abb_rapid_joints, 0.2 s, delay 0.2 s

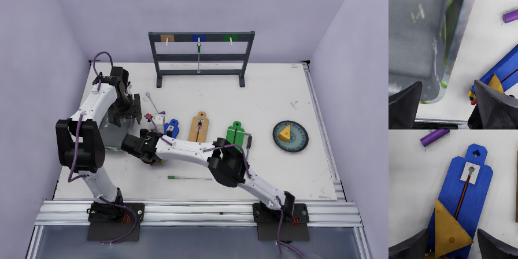R joints 71 141 122 -56 45 68, 257 156 47, 71 -6 -70, -7 -100 1, 69. L joints -3 103 82 -59 -2 -13, 337 280 95, 17 3 -99, 17 -99 0, 73. Camera -148 8 966, 46 1 -89, 0 -100 -1
T_ROB_R: MoveAbsJ [70.9,140.8,122.3,-56.5,45.3,68.4], vmax, fine, tool0;
T_ROB_R: g_MoveTo 69.4;
T_ROB_L: MoveAbsJ [-2.8,102.7,82.1,-58.7,-2.4,-13.0], vmax, fine, tool0;
T_ROB_L: g_MoveTo 73.2;

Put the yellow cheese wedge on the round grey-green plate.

T_ROB_R: MoveAbsJ [70.9,140.0,121.5,-56.2,45.2,68.5], vmax, fine, tool0;
T_ROB_R: g_MoveTo 29.7;
T_ROB_L: g_MoveTo 74.1;
